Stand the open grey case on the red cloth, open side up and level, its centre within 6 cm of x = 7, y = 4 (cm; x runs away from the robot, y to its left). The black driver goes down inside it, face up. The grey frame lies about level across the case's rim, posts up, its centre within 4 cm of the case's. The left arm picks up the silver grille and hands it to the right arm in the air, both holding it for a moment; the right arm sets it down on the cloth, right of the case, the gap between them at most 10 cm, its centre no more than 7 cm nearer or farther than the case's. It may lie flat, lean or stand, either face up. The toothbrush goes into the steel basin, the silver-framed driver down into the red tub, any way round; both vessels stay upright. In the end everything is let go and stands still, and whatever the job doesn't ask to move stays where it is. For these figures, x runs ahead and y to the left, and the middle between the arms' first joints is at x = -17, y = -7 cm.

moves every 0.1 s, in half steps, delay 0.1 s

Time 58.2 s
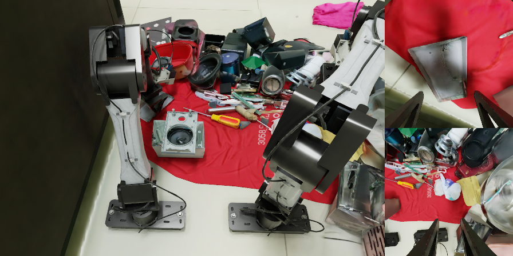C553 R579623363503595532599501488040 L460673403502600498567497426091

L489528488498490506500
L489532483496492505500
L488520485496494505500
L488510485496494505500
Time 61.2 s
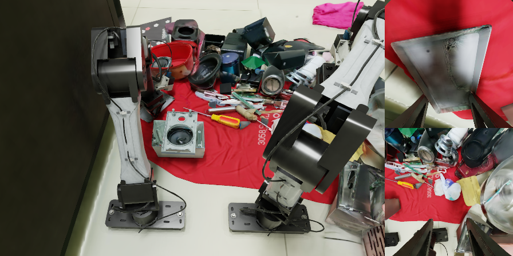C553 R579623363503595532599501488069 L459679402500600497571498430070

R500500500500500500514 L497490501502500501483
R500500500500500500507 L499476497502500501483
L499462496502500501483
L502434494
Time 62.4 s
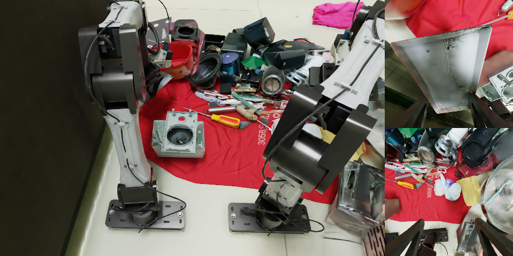C553 R579623364503594533599501487092 L461648396502600497576497435069

R429528571521520554500 L605466545532428444490
R401532584522526577500 L617474528522424429490
R383530586518530595500 L621470519516424419490
R371520580511528608500 L624456509506430411490
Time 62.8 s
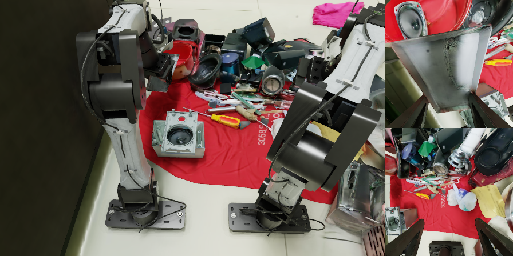C553 R570626375485588545595525482092 L473645405521595521592487463069

R362512568502526615500 L625446501498436404490
R361500551490520619500 L627438487489446399490
R362492537481516621500 L626432474480452393490
R369484522472508617500 L621424455470464392490
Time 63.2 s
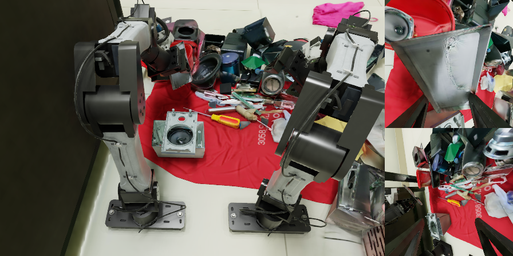C553 R551629387450569552568569475092 L489642408549578538586449493069

R373478507466502617500 L618420442462474389490
R389474495461496607500 L611416420451488392490
R402472485457492599500 L604416401441502395490
R424472482461490582500 L587422390437516408490
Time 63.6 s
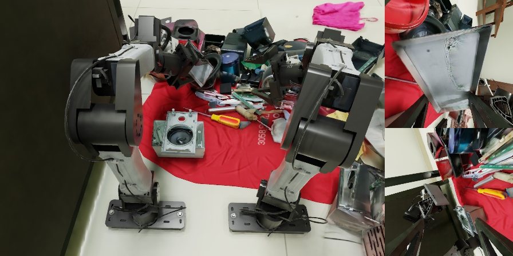C553 R533628389421541546526589463092 L505633402576550542549414513069

R437474480462488572500 L574430384435524420490
R455480482470488555500 L559440391442528435490
R465486486474490544500 L549446396449530446490
R478490490484494528500 L536456415459528460490
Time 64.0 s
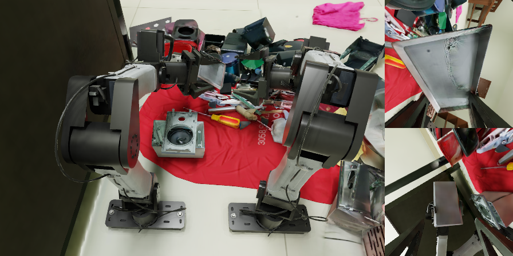C553 R524625387410521537500587451092 L515626388593526527516408535069

R486494491486496521500 L526464431466524469490
R490496492489496513500 L519472452479518480490
R492498493494496511500 L513478464488514487490
R493498495495496507500 L511482474494512492490
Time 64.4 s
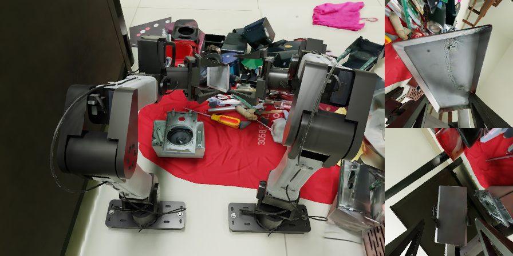C553 R523624387408516535494585447092 L518622381597516518505412548069

R495500496498496506500 L510482478499510496490
R494500498 L509484480501510496490
R496498501 L508484482503510497490
R495496502 L508480484506510496490
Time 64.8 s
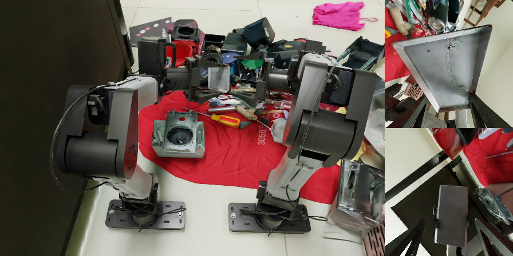C553 R522624386408515535493583445092 L518623380597515516505414551069

R495496502 L508480484508508496490
R496496501 L508480484508508496490
R496496501 L508482484508508496490
R496496501 L508482484506508496490
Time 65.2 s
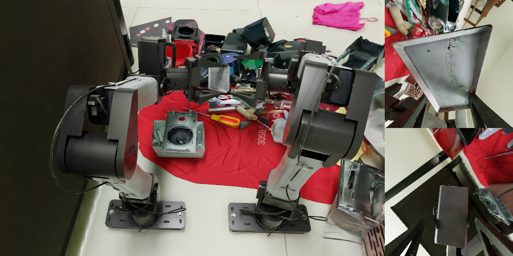C553 R522624386408515535493583445092 L518622380598515516505414551069

R496498501 L508482484506508496490
R496496501 L508484484505508498490
R496496501 L508484484505508498490
R496496501 L508484484507508498490
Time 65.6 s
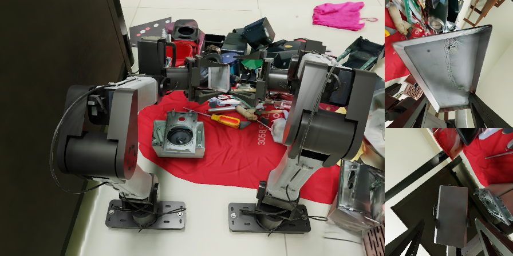C553 R522624386408515535493583445092 L518622380598515516504414552069

R496496501 L508482484508508496490
R496496501 L508482484508508496490
R496498501 L508482484508508496490
R496496501 L508484484507508498490
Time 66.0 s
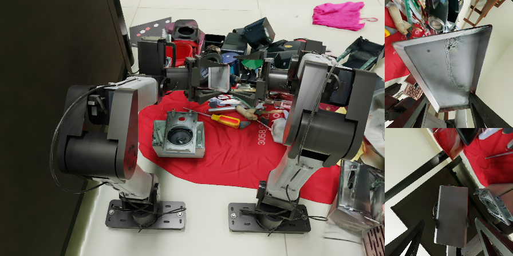C553 R522624386407515535493583445092 L518622380598515516504414552069

R496498501 L508484484507508498490
R497498501 L508482484507508498490
R497498501 L508482484510508497490
L507480486510508497490
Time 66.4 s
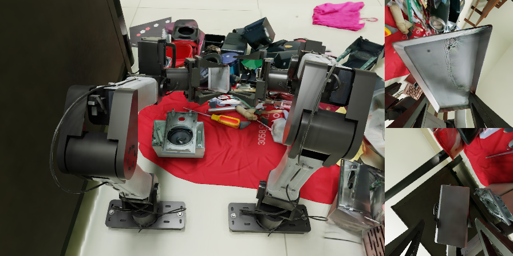C553 R522624386407515534493583445092 L518623380598515516504415553069

R497496503 L507480486510508497490
R497496503 L507482486510508497490
R497496501 L507482486510508497490
R499498502 L508482484510508497490
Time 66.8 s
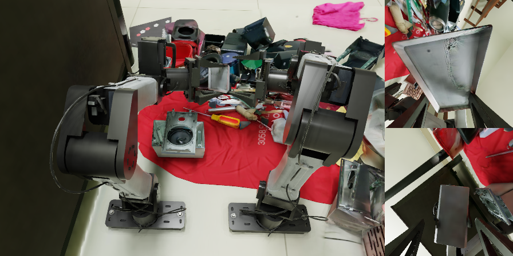C553 R522624386407514534493583445092 L518622380598515516504415552069

R499498502 L508482484510508497490
R487506508495496502500 L505492493504504499490
R476512515489492502500 L500502500498500499490
R462522518475490504500
R457528521470490502500
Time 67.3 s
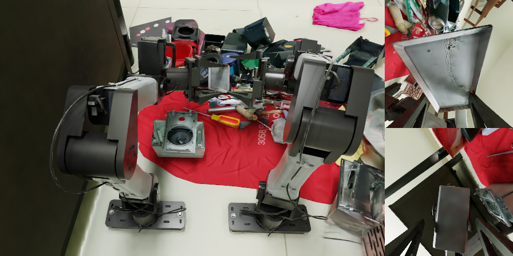C553 R519625387406514531494583445092 L518622380598515516504415553069

R459522522475494500500 L503500497
R465520522479498499500 L503498497
R469518515481502500500 L503498497
R471526505475504500500 L503498497
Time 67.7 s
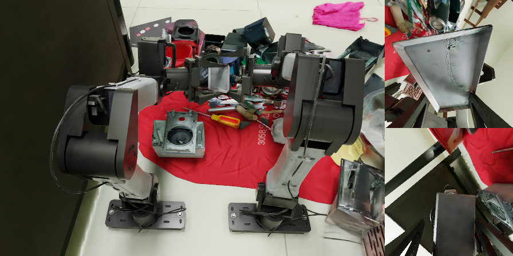C553 R513627391404515525498582443092 L518623380597515517504415553069

R479522499474504502500 L504498495
R492516497478506501500 L504498495
R501512498485506499500 L504498495
R501512498488506498500 L504498495
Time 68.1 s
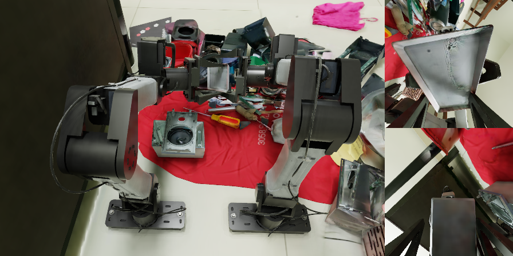C553 R509628391404515523497578437092 L518623381597515517504415553069

R501510498492504497500 L504498495
R501510498495504496500 L502498494
R501508498495504496500 L502498494
R501508498495504496500 L502498494
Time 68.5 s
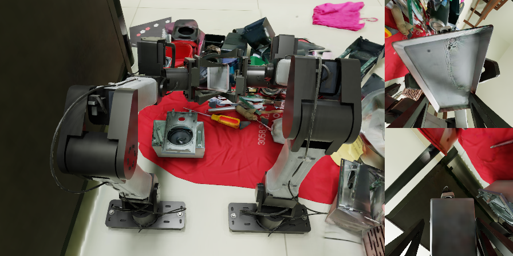C553 R510628391404515524496576436092 L518623381597515517504415553069

R501508498497504497500 L502498494
R501508498 L502498494
R501508498 L504498495
R501508498 L503498497
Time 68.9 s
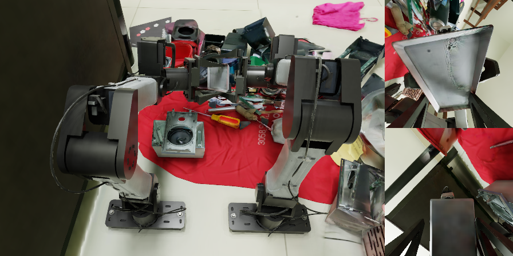C553 R510629391404515524496576435092 L518623381597515517504415553069

R501508498
R501508498
R501508498
R501508498
R501504498
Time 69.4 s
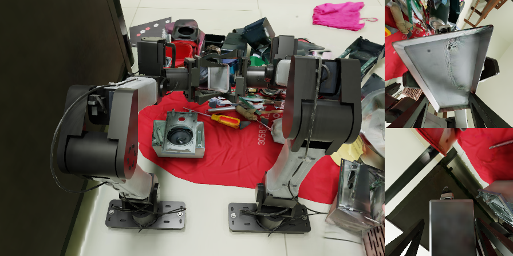C553 R510629391404516524496576435092 L518623380598515517504415553069

hold
hold
hold
hold
